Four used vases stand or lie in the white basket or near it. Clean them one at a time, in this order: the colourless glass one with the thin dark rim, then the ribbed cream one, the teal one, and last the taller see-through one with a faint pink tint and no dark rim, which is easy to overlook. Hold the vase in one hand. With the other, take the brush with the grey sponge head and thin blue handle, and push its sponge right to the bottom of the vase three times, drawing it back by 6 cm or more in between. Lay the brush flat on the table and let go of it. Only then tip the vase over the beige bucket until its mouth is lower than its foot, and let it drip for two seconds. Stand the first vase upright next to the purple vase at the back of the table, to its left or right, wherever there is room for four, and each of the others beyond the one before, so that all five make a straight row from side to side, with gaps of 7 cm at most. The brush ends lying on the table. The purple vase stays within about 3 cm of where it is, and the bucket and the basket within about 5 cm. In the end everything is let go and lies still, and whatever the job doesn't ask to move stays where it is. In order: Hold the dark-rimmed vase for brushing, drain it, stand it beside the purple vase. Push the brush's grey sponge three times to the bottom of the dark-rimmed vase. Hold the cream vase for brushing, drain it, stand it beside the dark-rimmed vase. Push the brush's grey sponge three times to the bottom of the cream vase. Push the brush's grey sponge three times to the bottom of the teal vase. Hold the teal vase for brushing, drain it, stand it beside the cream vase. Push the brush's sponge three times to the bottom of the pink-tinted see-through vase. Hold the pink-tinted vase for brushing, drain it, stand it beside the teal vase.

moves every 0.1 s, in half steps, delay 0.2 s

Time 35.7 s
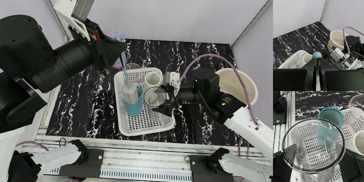C563 R518638311407534513515503599077 L498565318575501566564479426001

R496490500 L539450486529506479500
R496490500 L531466486525504481500
R496490500 L514472491523500481500
R498492500 L508480492519500483500
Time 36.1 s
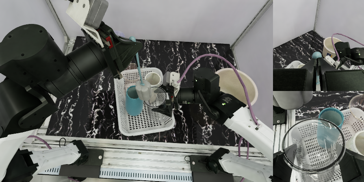C563 R518638311407533513515503599077 L505563316578492562560482422001

R498494500 L505480490517500485500
R500494502 L502476492515500485500
R500494502 L502480492515500485500
R500496502 L500480492513502487500
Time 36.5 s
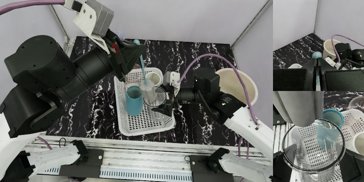C563 R518638311406533513515502599077 L506566316577489563561484422001

R498496500 L500482492509502490500
R498496500 L500482494508502494500
R500496500 L500488496504502496500
R500496502 L500488496504502496500
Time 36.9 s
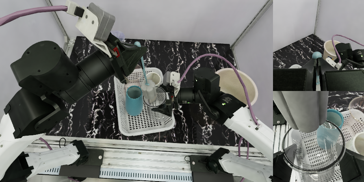C563 R518638311406533513515502599077 L507567316577488563561484422001

R500496502 L500486496504502496500
L502486494506504496500
R500496502 L502484492506504494500
R500496502 L502482492506504494500
R500496502 L502482494506502494500
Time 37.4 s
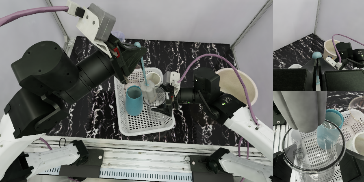C563 R518638311406533513515502599077 L506567316577489563561484423001

R500496502 L502484494506504494500
R500496500 L502484492506504494500
R500496500 L502482494506504494500
L502484494506502494500
R500496502 L502482494506502494500
L502482494506502494500
L502484494506504494500
L500484494506502494500
L506494494508500498500
L510506494508498500500
L516516495510498499500
L520522493514498497500
L514524493514498491500
L510522492515498485500
L506538494513498483500
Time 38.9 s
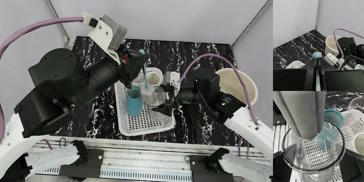C563 R518638311406533513514502599077 L509574316577492564562486423001

L510556494509498486500
R500496500 L510548497507498490500
R500496500 L514556499506498494500
R500496500 L512558499508498494500
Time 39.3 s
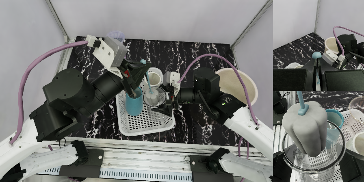C563 R518638311406533513514502599077 L511584315576486563562486423001

R500496502 L510564497508498492500
R500496502 L508568498510498492500
R500496502 L508568498510498492500
R500496500 L508568496510498494500
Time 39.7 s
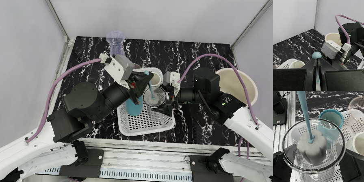C563 R518638311406533513514502599077 L514596315576487563562485423001

L508564496510498494500
L508558496510498492500
L506542498511498489500
L508540498509498490500
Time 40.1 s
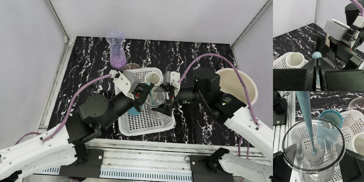C563 R518637312406533513514502599077 L516612315577490564562486423001

L512554499508498496500
L512552499506500498500
L510550497
R496494498 L498500498
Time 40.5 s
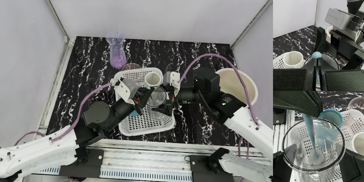C563 R518638312407534514515501599077 L517616315575482564562484423001

R496492500 L488460497502502508500
R496492500 L480418497500502508500
R498492500 L472382493500504506500
L472368497500504504500
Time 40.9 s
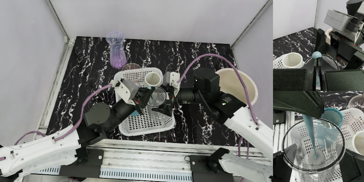C563 R518637312407533514515501599077 L517613315575484564563485423001

L478376499498504504500
L490420497496506506500
R500502496 L498462498494506508500
R500504496 L506528494496506506500
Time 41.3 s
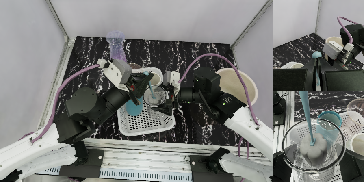C563 R518637312406532514515500599077 L513589316574481565563485424001

R502504496 L509566488500504500500
R502504498 L507560490
L509570490504502496500
R502504500 L510568494506500496500
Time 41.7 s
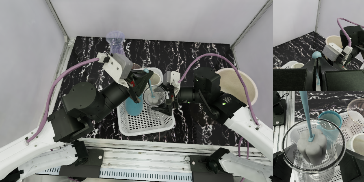C563 R518637312406532513514501599077 L514596315575485564562485423001

R502504500 L510568494508500494500
R502504500 L512566493508500494500
R502504500 L512556495510500492500
R502504500 L510542495510500492500
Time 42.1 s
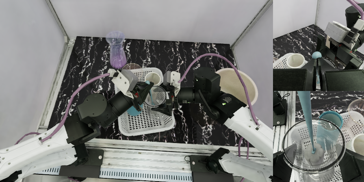C563 R518637312406532513514501599077 L516611315576490564563486423001

R502504500 L512546497510500494500
L512558499506500500500
L510548499
L508536498502500508500
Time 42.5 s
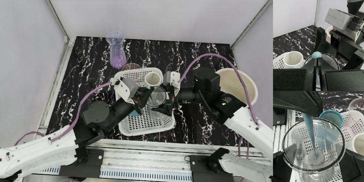C563 R518637312407533513515502599077 L517615315575483564562484423001

R498494500 L494488498501500510500
R496494500 L484444499502502508500
R496494500 L476404499500502508500
R498496500 L470370496
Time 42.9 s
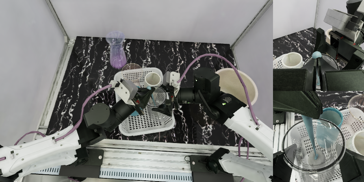C563 R518638312407533514515502599077 L518614315575483564562485423001

L474366495
L482384495498506504500
L494442496496506506500
R500504498 L504490500496506508500
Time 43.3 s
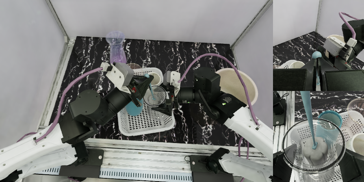C563 R518637312406532514515501599077 L513592315574481565563485424001

R502504498 L510550494498506504500
R502504498 L511578489502504500500
R502504498 L509576490
R502504498 L509572490506502496500
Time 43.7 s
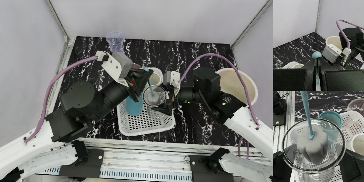C563 R518637312406532513514501599077 L514594315575485564562485423001

R502504498 L508564494506500494500
R502504500 L506558494508500492500
R502504500 L510558494510500492500
R502504502 L512556495510500494500
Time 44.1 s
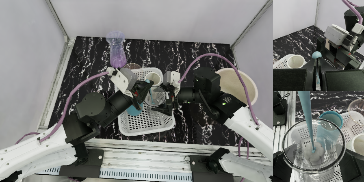C563 R518637312406532513514501599077 L516609315576489564562485423001

R502504502 L512544495510500494500
R502504502 L512548497508498498500
L512558499
L508538500502500506500
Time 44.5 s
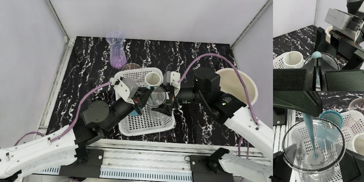C563 R518637311406533513514502599077 L517615315575483564562484423001

R498496502 L502516500500500508500
R498494502 L496498498501502510500
R498494502 L492480496501502510500
R498494502 L494490494500502508500
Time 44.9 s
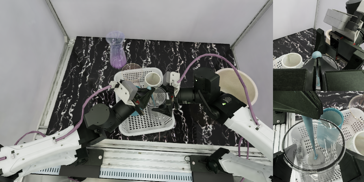C563 R518638311407534513515503599077 L518615315575481564562484423001

R498496500 L496500496
L498506498
L498506498
L500506498
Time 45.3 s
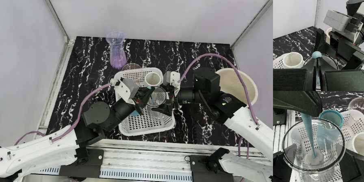C563 R518637312406533513515502599077 L517614314575483564562485423001

L500506498
L500506498
L500506498
L500506498
L498506498
L498506498
L498506498
L498506498
L498506498
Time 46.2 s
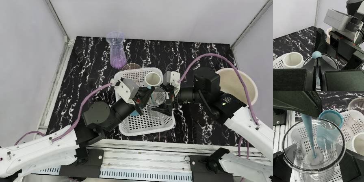C563 R518637312406532513514501599077 L517614315575483564562485423001

L498506498
L500506498
L500504498
L500504500
L500504500
L494476500
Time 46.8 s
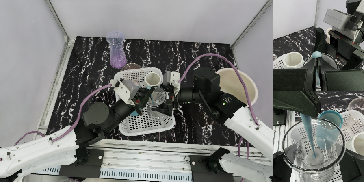C563 R518637312406532513514501599077 L517614314575483564562486423001

L488446501500502500500
L488446501
L484422501
L484408497500502496500
R500506500 L484400497
R500508502 L482386501498500494500
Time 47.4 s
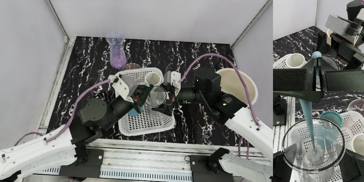C563 R518636311406531513514500599077 L516609315576486563562487423001

R500508500 L486390503
R500508502 L490412505494500500500
R502508502 L486414505
R502508502 L484416505494498502500
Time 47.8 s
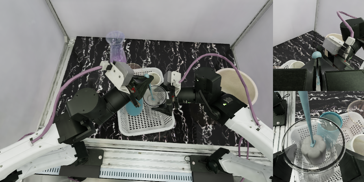C563 R518636311406531513514500599077 L514592315576484563561487422001

R502508502 L482414503
R500508500 L480404503
R500508500 L476404503498500502500
R500508500 L480416503
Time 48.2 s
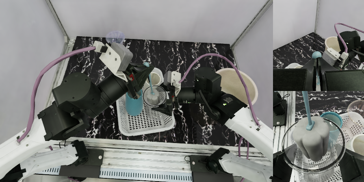C563 R518636311406531513514500599077 L512580315576485563562487422001

R502508502 L472426503494500504500
R502508502 L470440502488500507500
R502508502 L452476506481496511500
R500508502 L436510511475494515500
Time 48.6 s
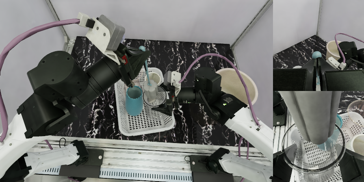C563 R518636311406531513514500599077 L508569317575488565564489424001

R500508500 L446532505475496513500
R500508500 L456552502471496512500
R502508502 L462554496472498507500
R502508502 L458558500470496508500
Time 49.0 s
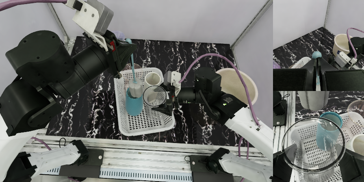C563 R518636311406531513514500599077 L500572321572501570569489429001

R502508502 L464546500476496503500
R500508500 L468554502474496505500
R500508500 L470562506472496505500
R500508500 L463568512470494508500
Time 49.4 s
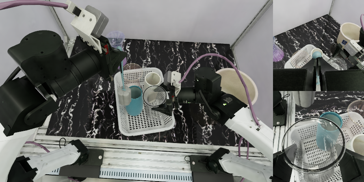C563 R518636311406531513514500599077 L493582323568515572573486433001

R502508502 L463572516468494508500
R502508502 L469572516468494510500
R502508502 L473576517468496510500
R500506502 L485558515476498507500
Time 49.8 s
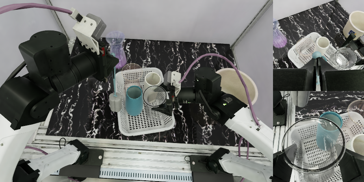C563 R518636311406531513514501599077 L487592326563529572578483440001

R500506500 L483564517474498507500
R500506502 L479564517474498509500
R500506502 L473568519472496509500
R500506502 L467578522471494512500
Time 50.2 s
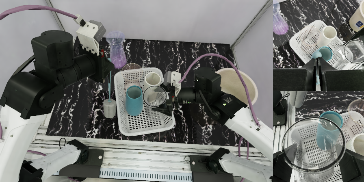C563 R518636311406532513514501599077 L482604329557544569581479446001

R500506502 L467582522469494512500
R500506502 L469576520470494510500
R510490507502504500490 L467576520470494510500
R520474509506506500490 L467576520470496510500
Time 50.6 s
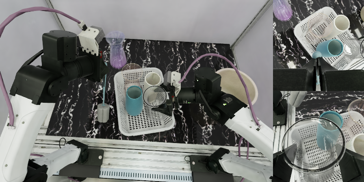C563 R518636311406532513514501599077 L475616333550558564586478454001

R529462511508508500490 L467574518470496510500
R541450518512512499490 L463574520471494512500
R549440522516514501490 L461576520471494514500
R553442521516514499490 L459576518473492513500
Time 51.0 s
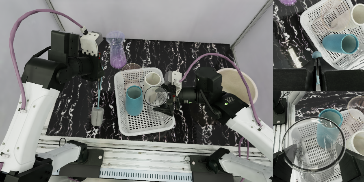C563 R520635312407533515517501599077 L469628337543570557589478461001

R557450519514514499490 L455578518471492516500
R557454517512512497490 L453580518471490516500
R555458513512510497490 L453576520471490518500
R555458511512510499490 L451580521471490518500
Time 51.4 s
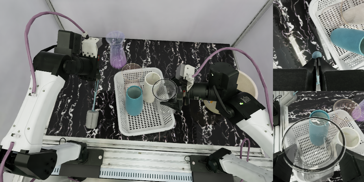C563 R527628315408532524524496597077 L463638339537579549592478466001

R555456509512510499490 L451582519471490518500
R555458509512510499490 L451578517471490518500
R555456511512510499490 L449580517471488519500
R557456511512510499490 L449578519471488519500
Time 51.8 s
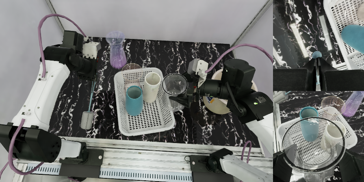C563 R537623319412532534533492594077 L456652343527589536595482474001

R553462509512508499490 L453570518473488517500
R555464509512508497490 L453570522475488517500
R555466509512508497490 L453566530477488519500
R551466509510508497490 L458556534483488519500
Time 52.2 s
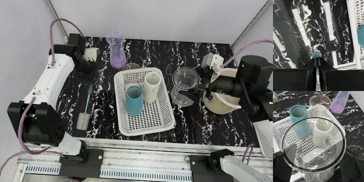C563 R546619322415531543541488590077 L449665346518596523597486480001

R553472513510508497490 L460558536483486519500
R551476515508506496490 L462562534485484519500
R553482517506506496490 L462566536485482519500
R559482521506508494490 L466574536485482519500
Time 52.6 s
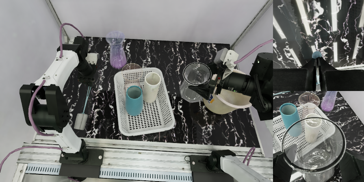C563 R555615325419530551548484586077 L444677348510599511599492485001

R563484525506510494490 L468576536487482519500
R553490519506506494490 L476558533493482514500
R559488519508508492490 L481556515493484512500
R565486521509508488490 L486556501492486508500
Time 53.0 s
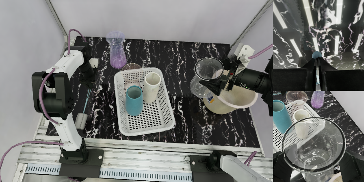C563 R565611329426531559555480581077 L441691351503600500599497489001

R579486524509512484490 L490548499496488506500
R588488530513516479490 L492546492494490506500
R559498519509508484490 L494532494496490506500
R555506515507508480490 L494516500498490504538
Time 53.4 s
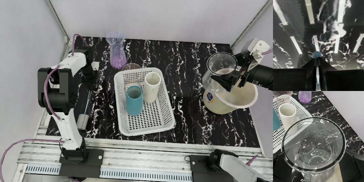C563 R577608333434533567561472574077 L440698351501600498600499491001

R559506517507510476490 L494510500498490504538
R571504522509514472490 L496506498498490504532
R579506526512516467490 L496508498498490504500
R578508530516516463490 L496482500498490504500
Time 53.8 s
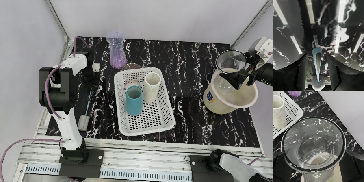C563 R585608334440535572562464569077 L439699351501600498600499491038

R576508534522514459490 L494458502498490504500
R576510530524516453490 L496436504500492504500
R575510526525516449490 L497418510502492504500
R575516522525518443490 L499418512498490504500
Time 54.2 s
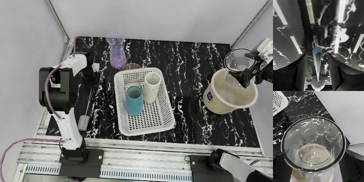C563 R594609337451538578561451562077 L439698352501600498600499491038

R573510516527518439490 L503420512494490504500
R567504519529516436490 L505428512494490504500
R561500521531516434490 L506444506492490504500
R559500523529516432490 L508470498492492502500
